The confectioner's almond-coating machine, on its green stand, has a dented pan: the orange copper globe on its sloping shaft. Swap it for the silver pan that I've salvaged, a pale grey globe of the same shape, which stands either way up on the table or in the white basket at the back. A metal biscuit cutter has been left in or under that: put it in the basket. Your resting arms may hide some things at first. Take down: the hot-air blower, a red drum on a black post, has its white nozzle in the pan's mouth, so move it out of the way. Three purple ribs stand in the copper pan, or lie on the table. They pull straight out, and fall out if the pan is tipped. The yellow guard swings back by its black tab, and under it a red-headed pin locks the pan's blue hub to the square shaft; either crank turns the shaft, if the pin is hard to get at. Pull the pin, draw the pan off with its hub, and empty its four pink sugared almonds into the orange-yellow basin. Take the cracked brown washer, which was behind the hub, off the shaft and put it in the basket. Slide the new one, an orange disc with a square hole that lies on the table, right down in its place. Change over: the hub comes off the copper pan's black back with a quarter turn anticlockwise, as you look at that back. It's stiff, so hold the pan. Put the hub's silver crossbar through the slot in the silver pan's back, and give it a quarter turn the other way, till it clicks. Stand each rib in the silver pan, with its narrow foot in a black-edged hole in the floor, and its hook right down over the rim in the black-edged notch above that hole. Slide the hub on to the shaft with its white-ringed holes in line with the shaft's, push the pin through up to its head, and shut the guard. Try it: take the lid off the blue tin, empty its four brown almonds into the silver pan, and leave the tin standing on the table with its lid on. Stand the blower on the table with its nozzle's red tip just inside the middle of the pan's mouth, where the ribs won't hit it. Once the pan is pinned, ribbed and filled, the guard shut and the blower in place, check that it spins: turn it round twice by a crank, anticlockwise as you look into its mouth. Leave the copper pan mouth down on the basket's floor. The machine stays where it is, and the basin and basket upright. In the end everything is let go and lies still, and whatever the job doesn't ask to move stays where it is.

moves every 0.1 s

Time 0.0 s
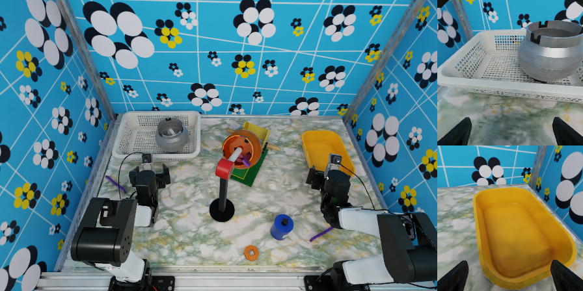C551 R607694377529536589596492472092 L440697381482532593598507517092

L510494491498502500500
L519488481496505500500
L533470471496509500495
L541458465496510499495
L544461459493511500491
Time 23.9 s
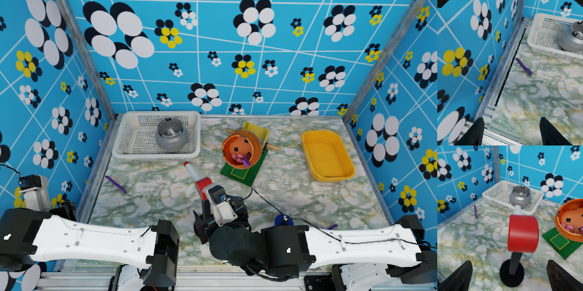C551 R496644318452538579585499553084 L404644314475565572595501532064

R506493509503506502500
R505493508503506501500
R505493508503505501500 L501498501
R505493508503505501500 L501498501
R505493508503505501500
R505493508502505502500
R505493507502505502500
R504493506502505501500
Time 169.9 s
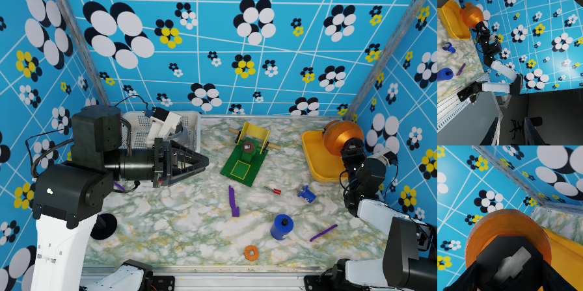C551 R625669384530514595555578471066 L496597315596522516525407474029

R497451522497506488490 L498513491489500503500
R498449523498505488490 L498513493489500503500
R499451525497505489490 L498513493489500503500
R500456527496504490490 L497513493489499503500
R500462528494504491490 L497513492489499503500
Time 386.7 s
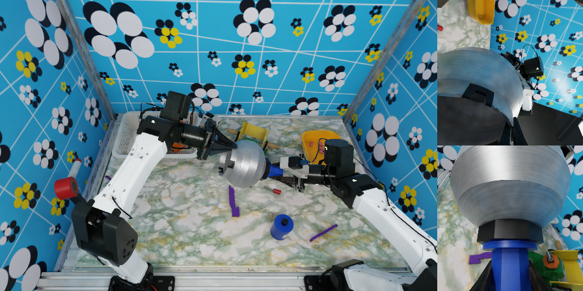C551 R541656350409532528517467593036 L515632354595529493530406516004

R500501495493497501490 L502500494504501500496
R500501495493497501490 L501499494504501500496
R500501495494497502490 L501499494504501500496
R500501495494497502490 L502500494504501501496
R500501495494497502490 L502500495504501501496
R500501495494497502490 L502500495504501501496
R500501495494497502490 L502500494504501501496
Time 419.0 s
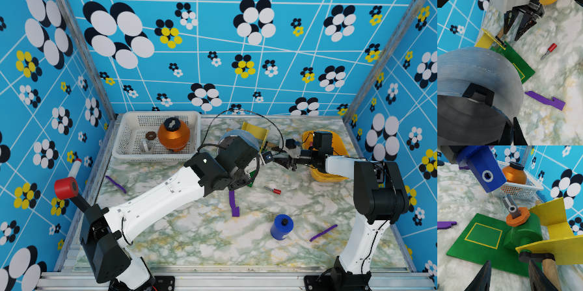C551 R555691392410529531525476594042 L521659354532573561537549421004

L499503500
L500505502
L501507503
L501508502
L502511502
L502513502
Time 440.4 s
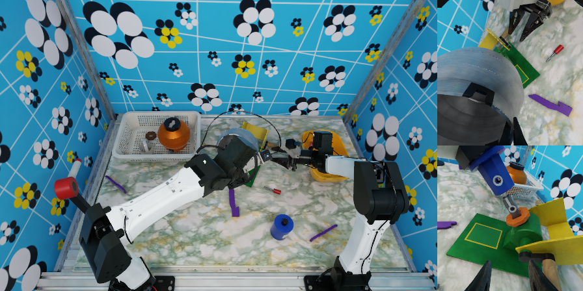C551 R555691392410529531525476594042 L521660357533570563539551423004

L501501498
L501501498
L501501498
L501501498
L501502498
L502503498
L503505499
L503506500
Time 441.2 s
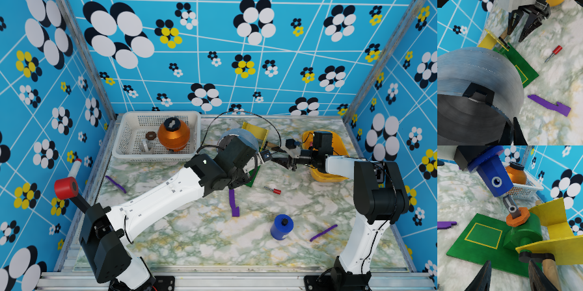C551 R555691392410529531525476594042 L521661357533571562539550423004

L503507501
L503507502
L504506502
L504504503
L504504504
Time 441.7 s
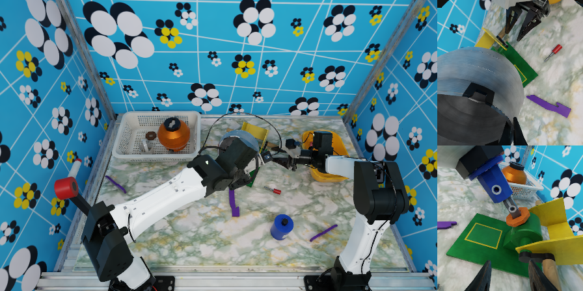C551 R555691392410529531525476594042 L522663358533571562539550422004

L503504504
L502504504
L502505504
L502506504
L502506505
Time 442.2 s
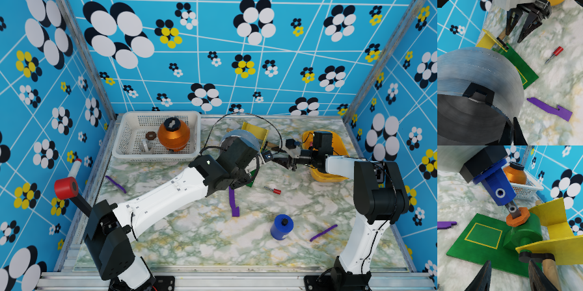C551 R555691392410529531525476594042 L523664359533571562539550423004

L501507504
L501507504
L501507504
L502506504
L502507504
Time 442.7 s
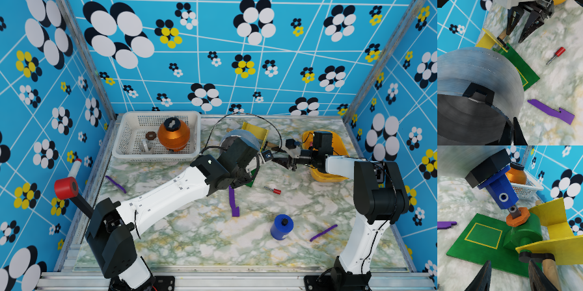C551 R555691392410529531525476594042 L523665360533571563540549423004

L502507504
L501506503
L501507503
L501507503
L501507504
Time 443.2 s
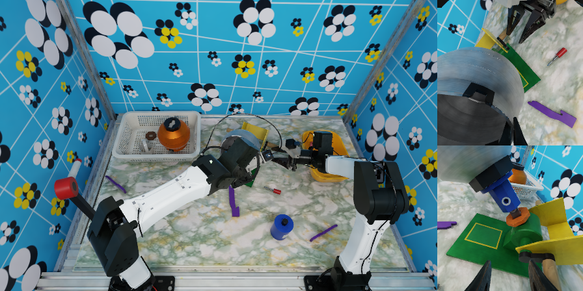C551 R555691392410529531525476594042 L524666361533571563540549423004

L501507504
L501507504
L501507503
L501507503
L501507504
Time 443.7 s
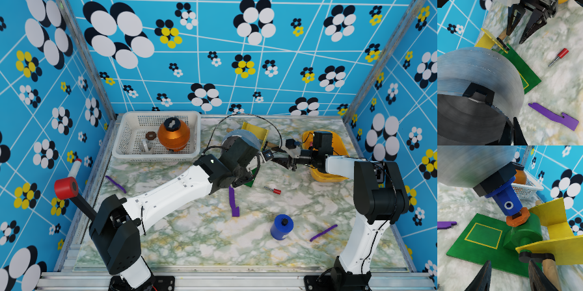C551 R555691392410529531525476594042 L524668363533570563540549423004

L501508504
L501508504
L501508504
L501507504
L501507503
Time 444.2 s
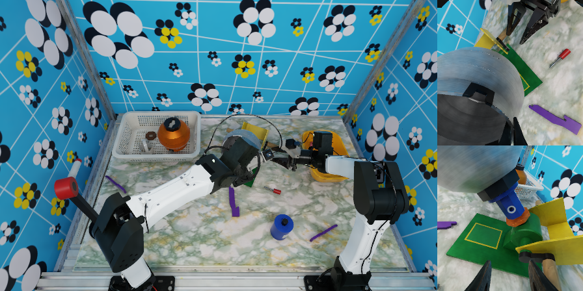C551 R555691392410529531525476594042 L525669364533570563540549423004

L501507503
L500507503
L500508504
L500508504
L501509504
L501510505
L502511506
L500500500500500500496
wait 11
R507511485494503497500 L501499499500501500526
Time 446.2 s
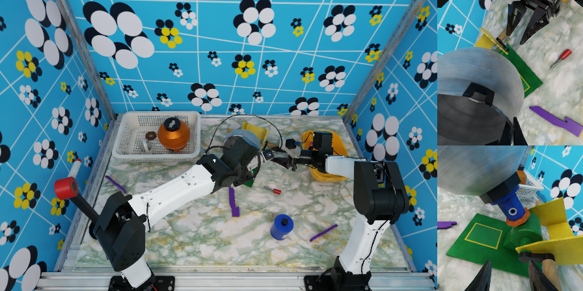C551 R555691392410529531525476594042 L526669365534570563540550423008

R514522469489506494500 L502498498500502500526
R522532448481509490494 L500500496499502501519
R528535438478510486494 L495509491495502504500
R532539435477511483500 L490503482494502505500
R533545433475511482500 L488494475494502505500
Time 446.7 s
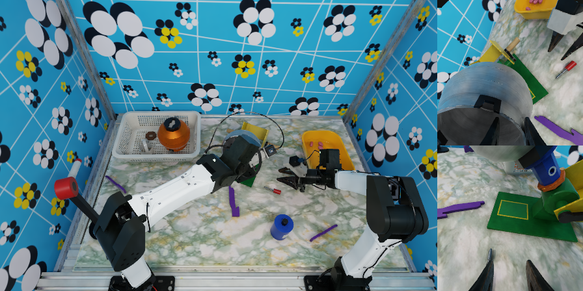C551 R562702371417546531532493595037 L528665367538564567543552426030

R523537453481508486500 L485489469494502505500
R514524473487505491500 L481486467493501506500
R507512490494502495500 L481496471492501507500
R505506495497502497500 L483512476490501509500
R504504495497501498500 L486527479488501511500
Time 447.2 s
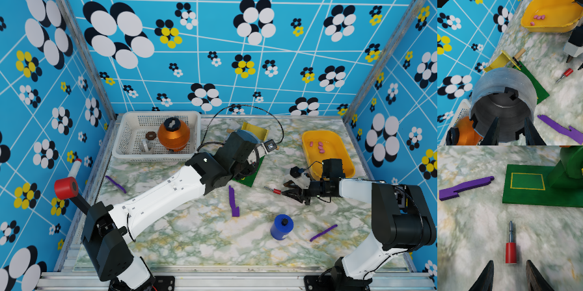C551 R566708363423557529536501593037 L526653363541559570545554429030

R503504495497501498500 L487532481488501511500
R502500498498500499500 L487535484488500511500
R500496501500499499500 L487539486487498511500
R500496501 L487539486487499511500
R501496502 L488539485487499511500
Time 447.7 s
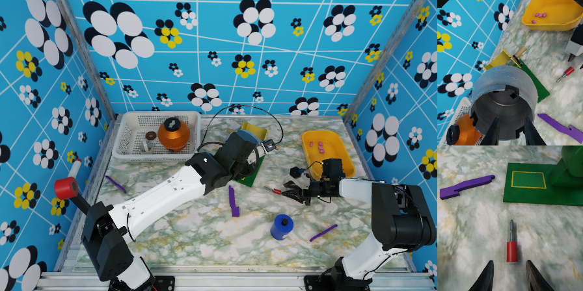C551 R566708363423558528536502593037 L525653364540559570546554429030

R502496502 L489539485487500511500
R502497502 L489539484487500511500
R501497502 L489539484487501511500
R501497502 L489539484487501511500
R501497501 L489539484487501511500
R502497502 L490539484487501511500
R502497502 L490539484487501511500
R501497502 L490539484487501511500
R501497502 L490539484487501511500
R501497502 L490539484487501511500
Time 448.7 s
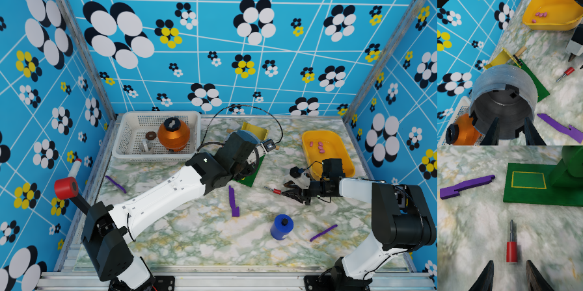C551 R566708363423558528535501593037 L525654364539559571547553429030

R502497502 L490538484488501511500
R502497502 L490533486489501510500
R502497502 L492524488491501508500
R501497502 L493516489493502506500
R501497501 L494514490494502506500
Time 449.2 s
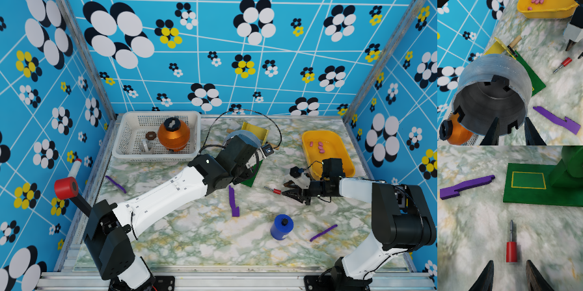C551 R566708363423558528535501593037 L524660362536565568545552427030

R501498501 L494513490494502506500
R501498501 L494513490494501506500
R501498501 L494513490494501506500
R501498501 L494513491494502506500
R501498501 L495512491495502505500
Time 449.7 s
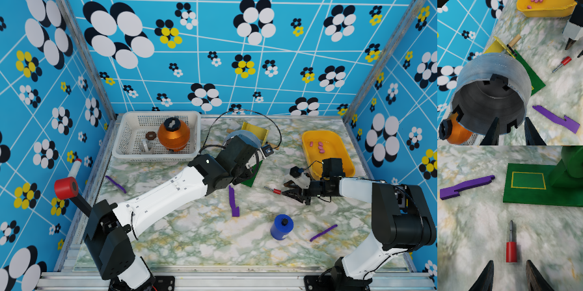C551 R566708363423558528535502593037 L524660362535565567545551427030

R501498501 L495512491495502505500
R501498501 L495512491495502505500
L495512491495502505500
L495512491495502505500
L495512491495502505500
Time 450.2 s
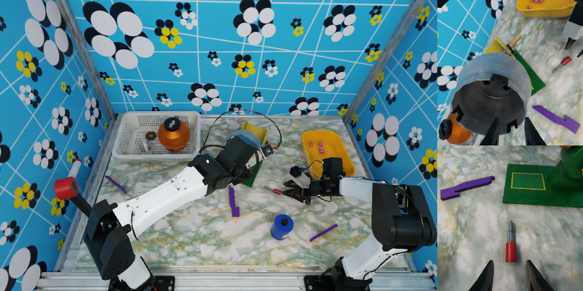C551 R566708363423558528535502594037 L524660362535565567544551427030

L495512491495502505500
R499509499499501500500 L495511492495501505500
R497517499498502499500 L495509493496501504500
R495522500498502500500 L497506496498501503500
R494528498497502500500 L499503497
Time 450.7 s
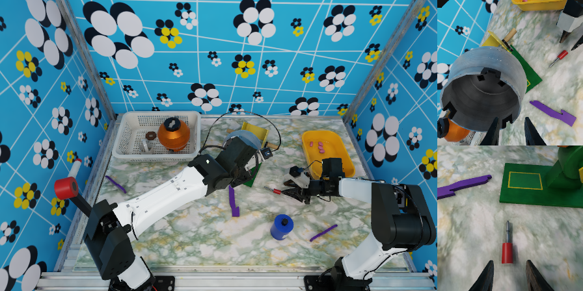C551 R566709364424558530536499593037 L522662361534569564542550424030

R492530498496502500500 L499502498
R492529499497502500500 L499502498
R492527500498502501500 L499502498
R493527500498502501500 L499502498
R495521499497502501500 L499502498
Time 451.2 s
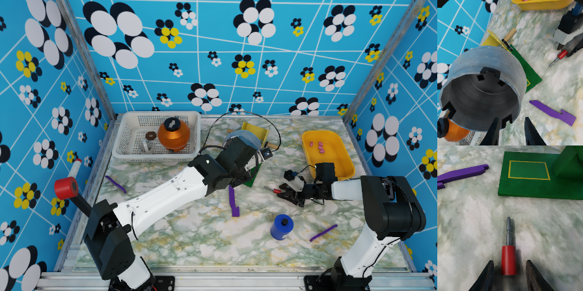C551 R563716365425558530537500593037 L522663361534569564542550424030

R496515498 L499502498
R497510498498500500500 L499501498
R497507498498499501500
R497507498
R497507498
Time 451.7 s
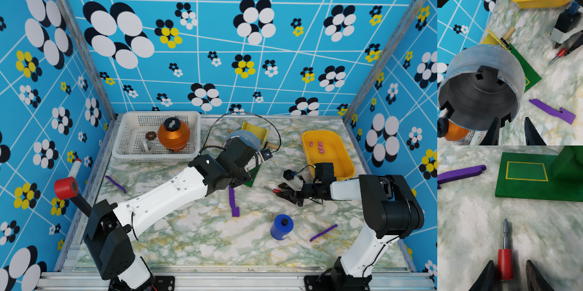C551 R563717366425558531538499593037 L522663360533570564541550424030

R497508497
R497509496497499501500
R497509496497499501463
R497509496497499501463
R497509496497499501485
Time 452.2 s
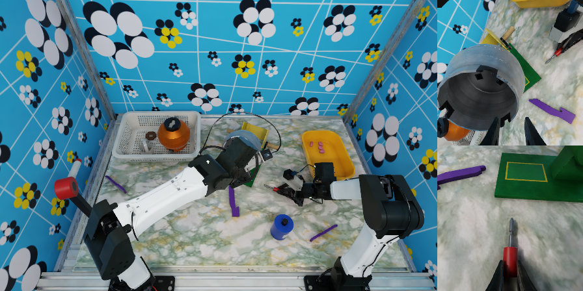C551 R563716366424558531538499593016 L522663360533570564541550424030

R497509496497499501485
R498508496497499501485
R500492496497501499490
R501475496496502498490
R501461506493501497490
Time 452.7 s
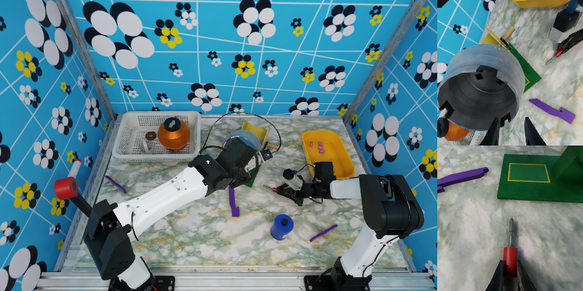C551 R562716366424558529537502593016 L522663360533570564541550424030

R499448519493499497490
R498446534488498496490
R497451535482497495490
R496460532476496494490
R496469526472496493490
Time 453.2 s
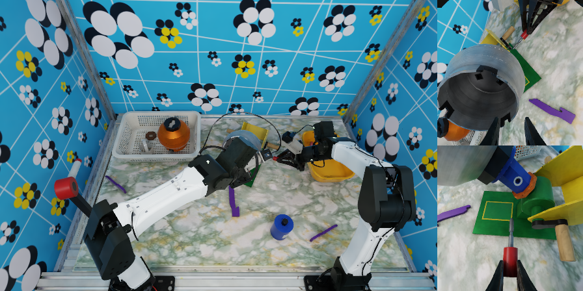C551 R560690389426563523534506594016 L522663360533570564541550424030

R493481512473497494490
R491489499477498495490
R491496490480499496490
R491501490485500497490
R491503494490501498490
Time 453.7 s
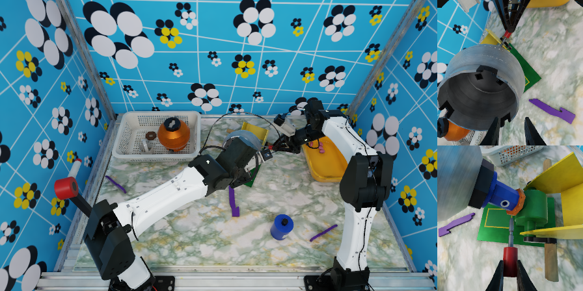C551 R555685395428569509531520593016 L522663360533570564541550424030

R492504496494501499490
R494502499496501500490
R494501502
R494501502
R494501502
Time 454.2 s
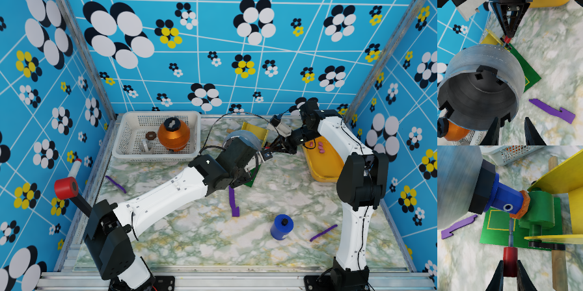C551 R553686395428569506531524592016 L522663360533570564541550424030

R495500501
R498500501
R500500502
R500499502
R500498500
R499497499499500500490
R499497499
